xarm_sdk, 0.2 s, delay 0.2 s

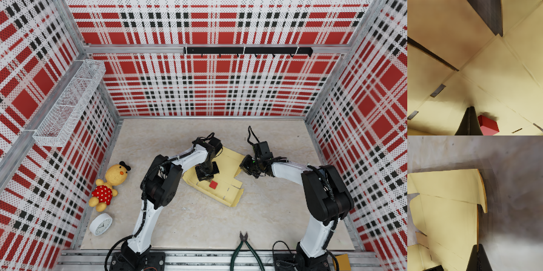R 399 -129 35, 41 39 -83, -41 -74 -54, 1. L 344 37 16, -7 -13 -99, 26 -96 11, 0. Camera -96 57 911, 62 1 -78, 1 -100 0
right.set_servo_cartesian([398.6, -129.0, 35.3, -146.8, -8.1, -34.2])
right.set_gripper_position(13)
left.set_servo_cartesian([343.7, 36.7, 16.1, 173.5, 5.7, 14.5])
left.set_gripper_position(0)

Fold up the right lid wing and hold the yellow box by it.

right.set_servo_cartesian([383.9, -121.6, 64.4, -146.0, -7.3, -34.2])
right.set_gripper_position(0)
left.set_servo_cartesian([339.3, 40.1, 6.3, 174.5, 6.2, 14.9])
left.set_gripper_position(1)
